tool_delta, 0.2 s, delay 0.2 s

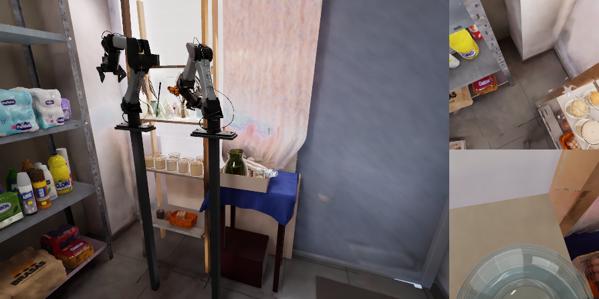R -158 195 1456, 43 66 62, 85 -5 -53, 76. L -658 12 1339, -43 80 42, 69 0 72, 92. Camera 260, 0 31 95, 100 0 0

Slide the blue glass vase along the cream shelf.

R497502458500505510494 L500500500
